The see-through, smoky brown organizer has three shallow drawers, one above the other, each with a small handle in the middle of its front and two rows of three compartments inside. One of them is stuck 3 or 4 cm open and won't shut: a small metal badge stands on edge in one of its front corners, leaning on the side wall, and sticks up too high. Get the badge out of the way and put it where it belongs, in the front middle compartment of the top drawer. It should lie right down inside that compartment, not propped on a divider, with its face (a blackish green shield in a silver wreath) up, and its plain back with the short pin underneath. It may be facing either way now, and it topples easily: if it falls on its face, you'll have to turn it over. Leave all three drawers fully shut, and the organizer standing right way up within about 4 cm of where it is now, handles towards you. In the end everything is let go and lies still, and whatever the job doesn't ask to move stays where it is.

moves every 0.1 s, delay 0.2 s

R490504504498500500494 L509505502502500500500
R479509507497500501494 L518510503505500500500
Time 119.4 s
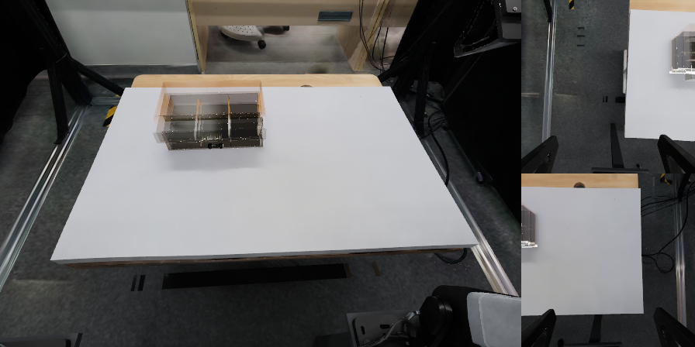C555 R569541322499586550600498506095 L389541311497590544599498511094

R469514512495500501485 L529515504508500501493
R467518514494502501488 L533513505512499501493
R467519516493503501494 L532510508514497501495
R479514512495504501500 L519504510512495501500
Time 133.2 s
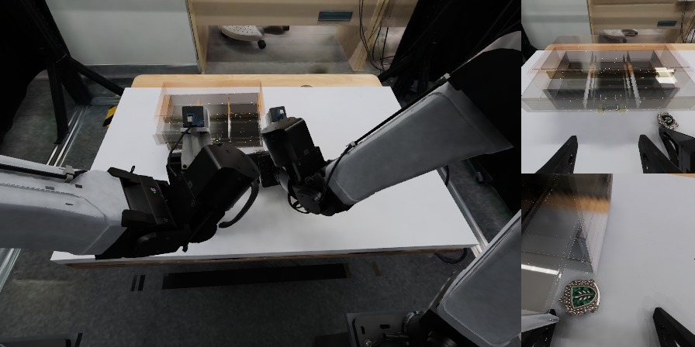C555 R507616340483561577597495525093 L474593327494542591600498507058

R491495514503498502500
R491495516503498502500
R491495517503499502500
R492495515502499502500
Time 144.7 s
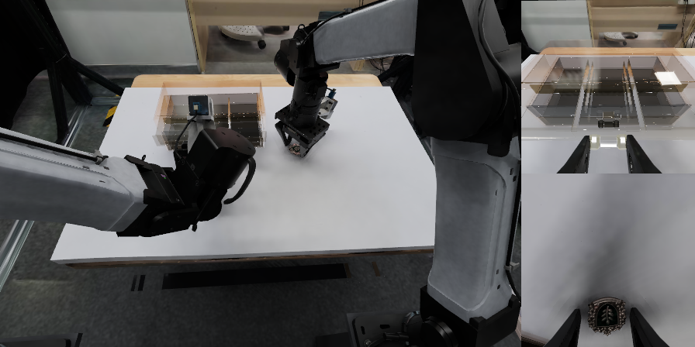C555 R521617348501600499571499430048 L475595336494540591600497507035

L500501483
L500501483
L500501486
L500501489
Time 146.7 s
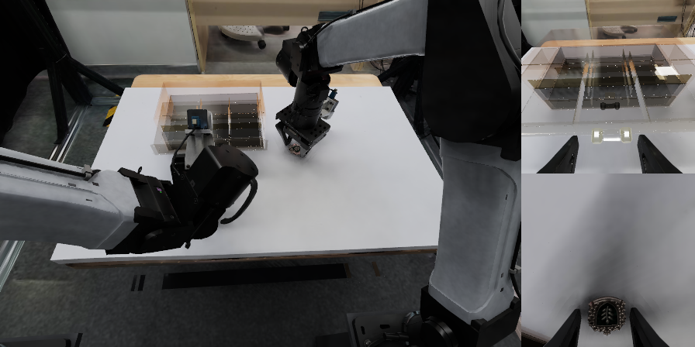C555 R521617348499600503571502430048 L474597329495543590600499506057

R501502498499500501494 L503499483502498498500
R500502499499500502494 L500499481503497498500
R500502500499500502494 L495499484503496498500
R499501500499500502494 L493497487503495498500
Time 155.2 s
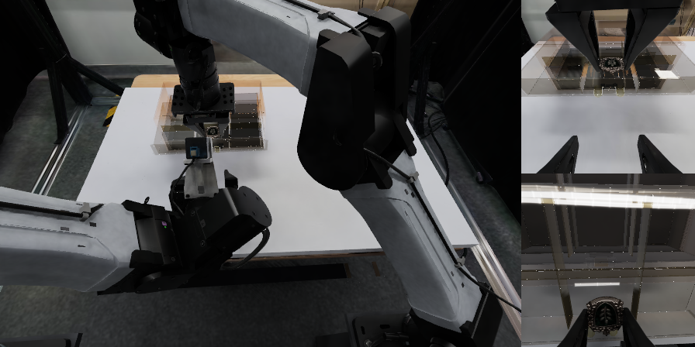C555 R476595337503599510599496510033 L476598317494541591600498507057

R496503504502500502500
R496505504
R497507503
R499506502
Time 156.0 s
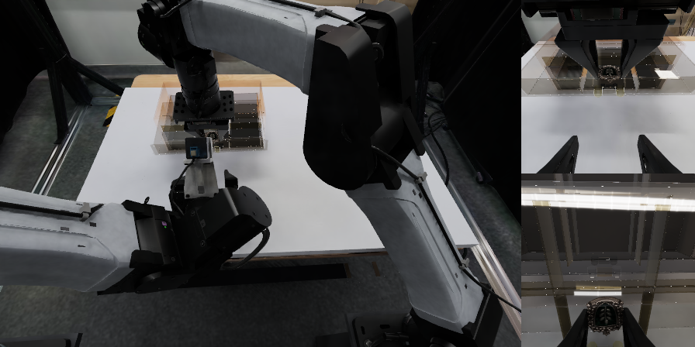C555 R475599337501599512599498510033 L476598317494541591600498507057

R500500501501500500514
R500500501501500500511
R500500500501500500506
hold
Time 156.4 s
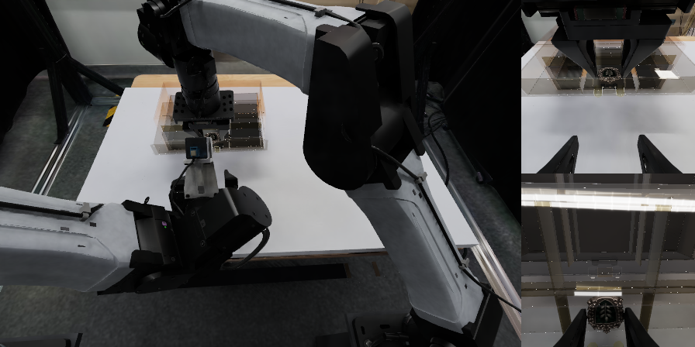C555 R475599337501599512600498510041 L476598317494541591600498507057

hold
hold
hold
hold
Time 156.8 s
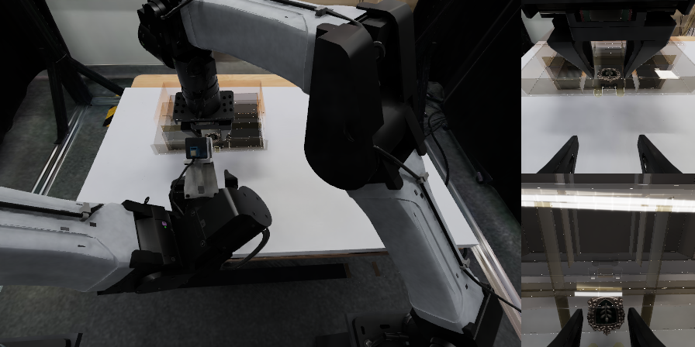C555 R475599337501599512600498510044 L476598317494541591600498507057

R501490501
R501478501502500500500
R501465502
R505462501503500499500
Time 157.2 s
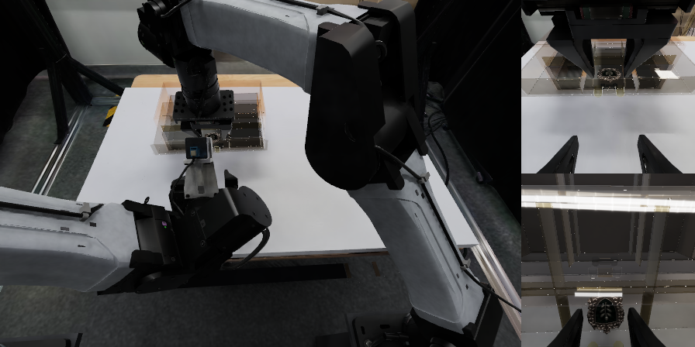C555 R475598338500599513600499510044 L476598317494541591600498507057

R519469502502500501500
R534486502499500502500
R537496501498500502500
R533486513502500509500
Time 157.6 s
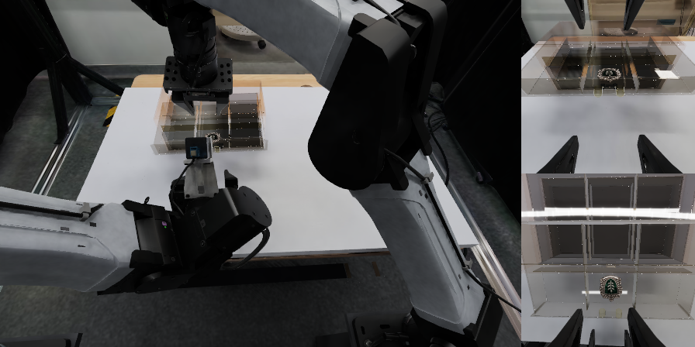C555 R476584339496598519600502509044 L476598317494541591600498507057

R526481519505498513500
R525483516505496514500
R524485515504496513500
R519488514504495512500
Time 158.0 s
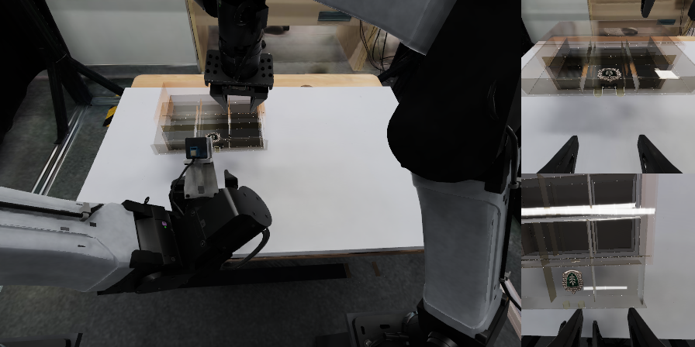C555 R491580340493598519600506505044 L476598317494541591600498507057

R512491513503495510500
R508494510502494509500
R505496508502495507500
R502498505501495506500
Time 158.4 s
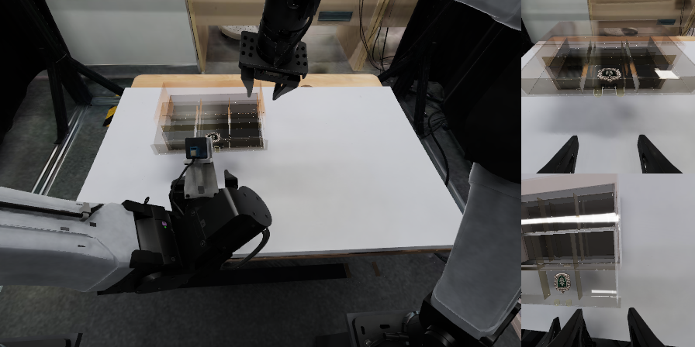C555 R500575344484596523599515505044 L476598317494541591600498507057

R501497504501496505500
R500497504501496505500
R502498505501496505500
R503498505501496505500
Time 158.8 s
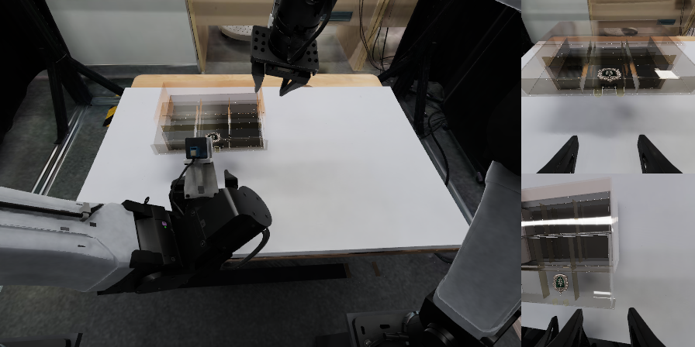C555 R503574345481595524598519506044 L476598317494541591600498507057

R503497505501497505500
R502497505501497504500
R499498504501497504500
R497500503501496503500
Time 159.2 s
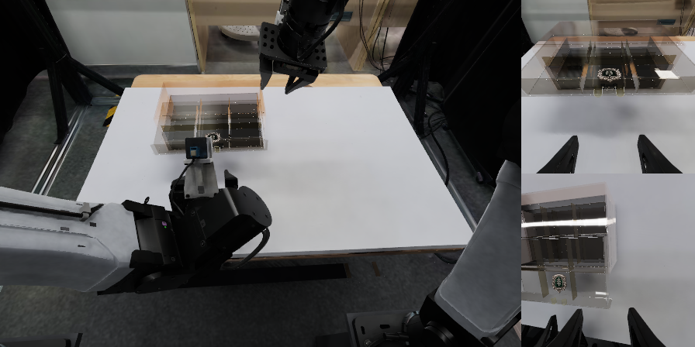C555 R505573346478595524598521506044 L476598317494541591600498507057

R496501502500496503500
R496501502500497503500
R496500503500497503500
R496501503500497502500
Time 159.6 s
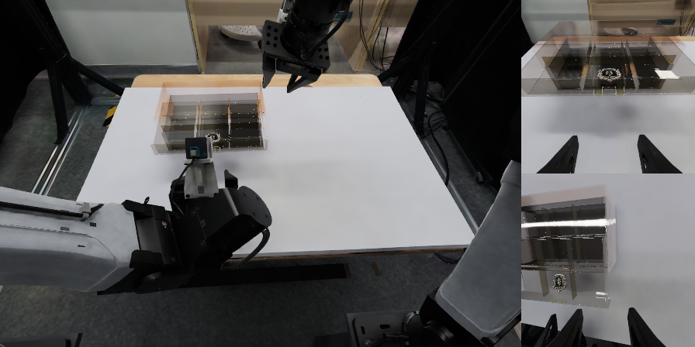C555 R506573346477594525597522507044 L476598317494541591600498507057

R496501503500498502500
R497501502
R497501502
R499501502
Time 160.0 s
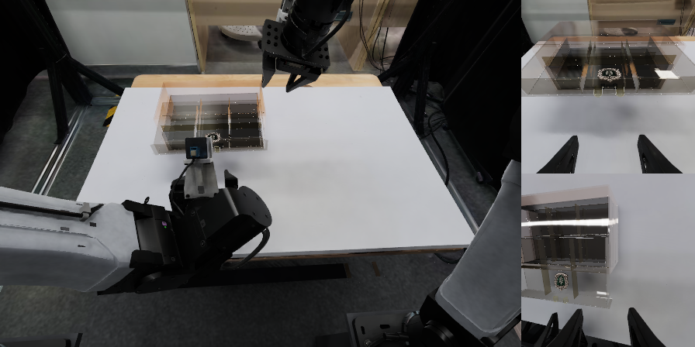C555 R505573346475594524597523508044 L476598317494541591600498507057

R499502502
R500502502
R500502502
R500502501
R499502501
R499501501
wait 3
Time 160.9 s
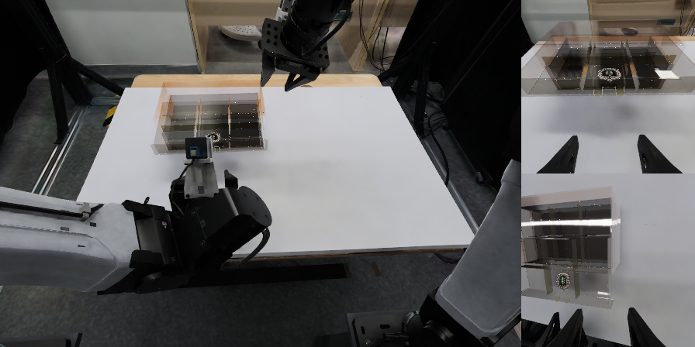C555 R505572346474593524597524509044 L476598317494541591600498507057

hold
hold
hold
hold
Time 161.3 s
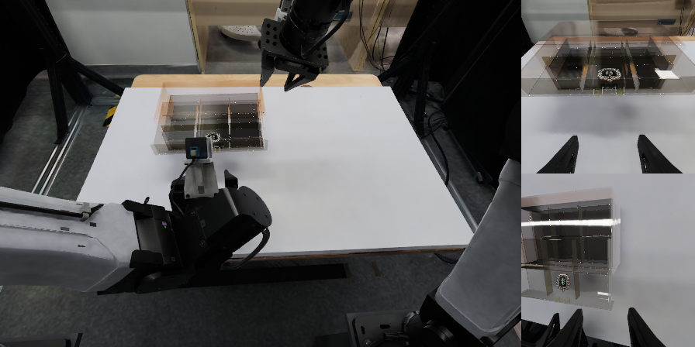C555 R505573347474594524597524509044 L476598317494541591600498507057

L499496512
L499493524500501500500
L500491537
L499490547
L502493534
L504495532500503500500
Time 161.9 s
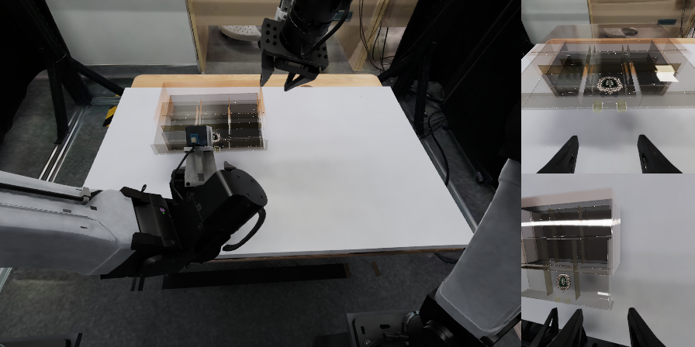C555 R505573347474594524597524509044 L475597324494541591600498508057

L504496531500503500500
L504497528500503499500
L500496530
L500496526
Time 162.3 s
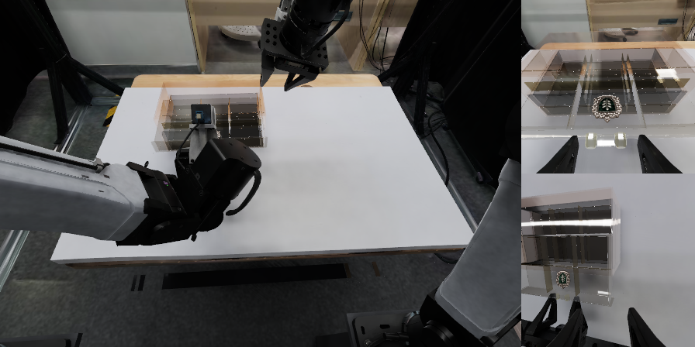C555 R505573347474594524597524509044 L475597333494542590600499507057

L500496525
L500496522
L501496518
L501496516
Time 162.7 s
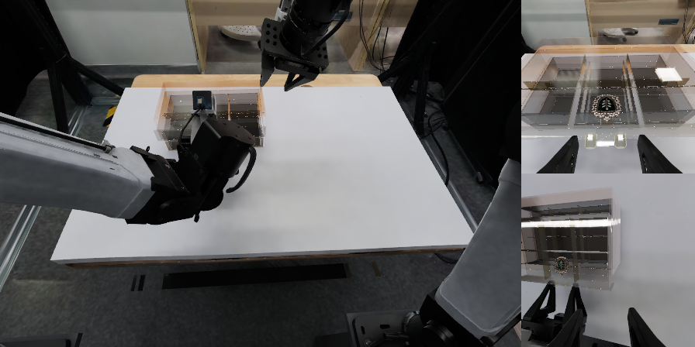C555 R505573347474594524597524509044 L475597340495543590600498507057

L501496515
L500496515
L500495516
L500495515
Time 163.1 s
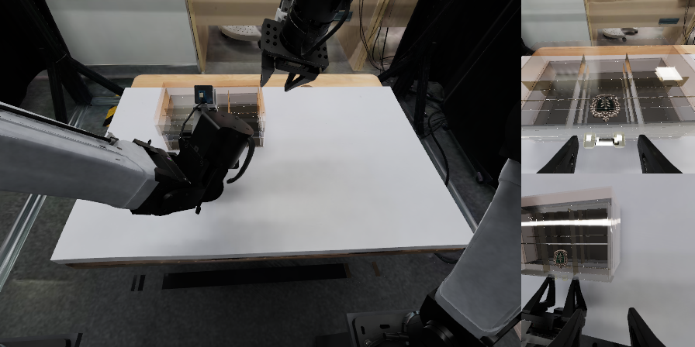C555 R505573347474594524597524509044 L475597343495543590600499506057

L500495512
L501495509
L501495507
L500495507
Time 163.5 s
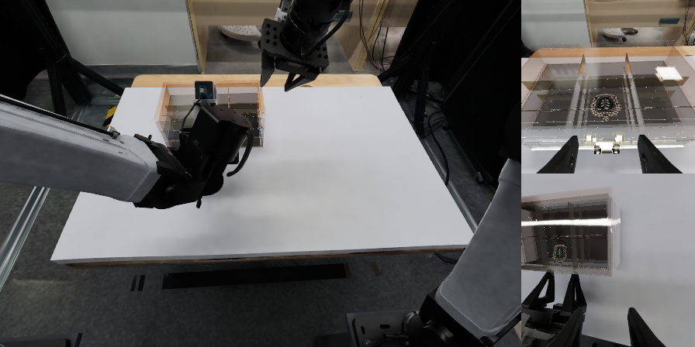C555 R505573347474594524597524509044 L475597346495543590600499506057

L500495507
L500495507
L500496506
L500496505
L500497503
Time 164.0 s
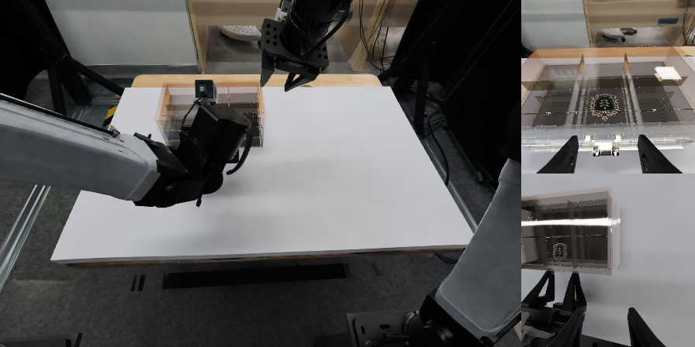C555 R505573347474594524597524509044 L475597347496543590600498505057

L500497502
L500497502
L500497502
L500497502
L501497502
L501498501
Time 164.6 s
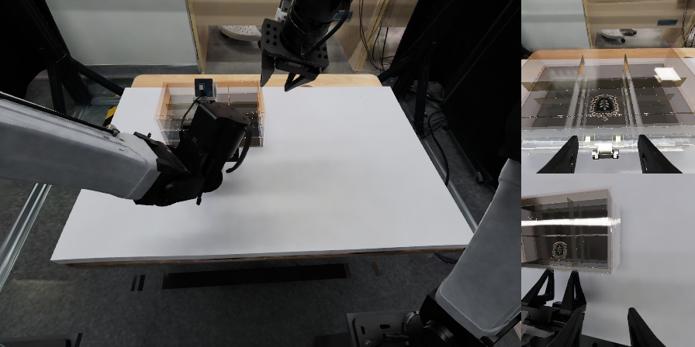C555 R505573347474594524597524509044 L475596347496543590600498505057

L501498501
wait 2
L499496489
L497493478
L496490469
L493487463
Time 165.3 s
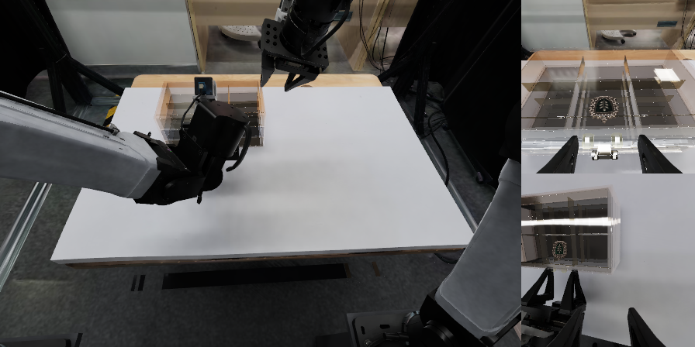C555 R505573347474594524597524509044 L475596348496542591600498505057

L493487464
L490492468499498502500
L487499472497497504500
L487503474497498505500
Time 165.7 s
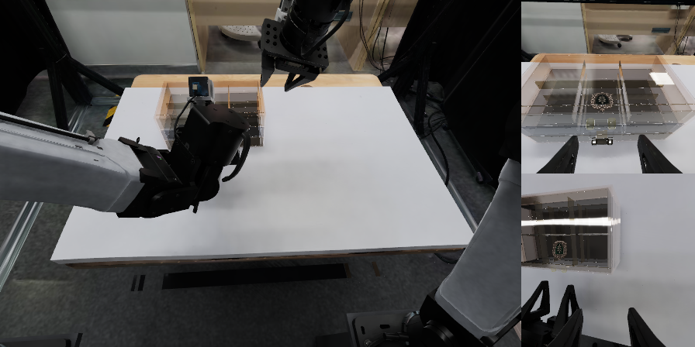C555 R505573347474594524597524509044 L476590341499539592600494504057

L488504476497498505500
L488504477497498504500
L488503478497498504500
L488502478497499504500
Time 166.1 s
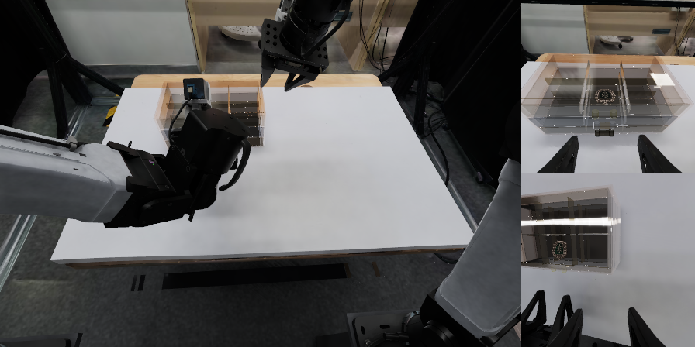C555 R505573347474594524597524509044 L475589337498539592600494505057

L488502478497499504500
L489504481497499504500
L489506484497499504500
L489507486497499505500
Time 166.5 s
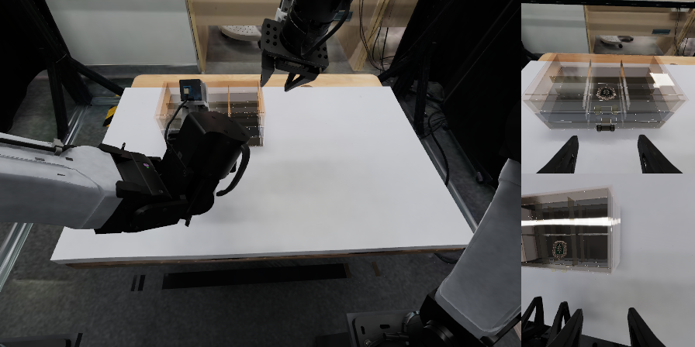C555 R505573347474594524597524509044 L475587334498539592600494505057

L489507486497499505500
L489507486497499505500
L489506487497499504500
L491505489498499504500
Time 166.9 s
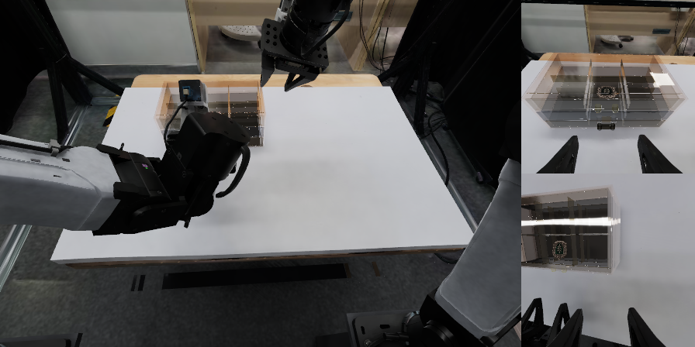C555 R505573347474594524597524509044 L475587334497540592600494505057

L495503493
L497502497
L499502499
hold
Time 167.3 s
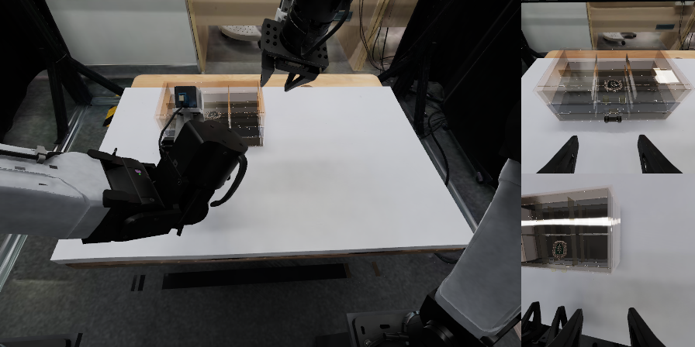C555 R505573347474594524597524509044 L472588331496541591600498506057

hold
hold
hold
hold
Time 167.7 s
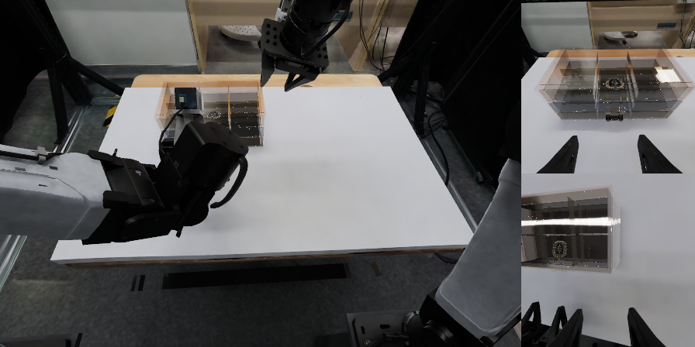C555 R505573347474594524597524509044 L472588331495542591600498506057

hold
hold
hold
hold
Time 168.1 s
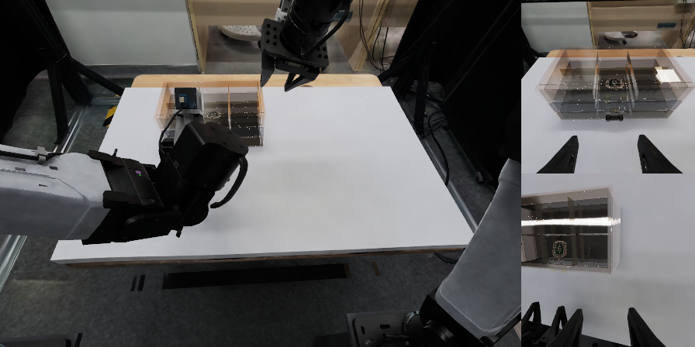C555 R505573347474594524597524509044 L472588331495542591600498506057

hold
hold
hold
hold
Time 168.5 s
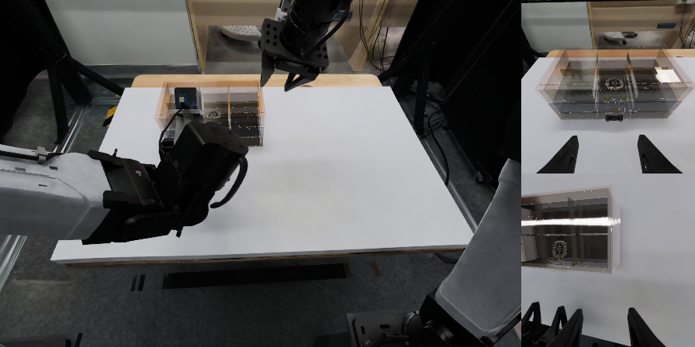C555 R505573347474594524597524509044 L472588331495541591600498506057

done
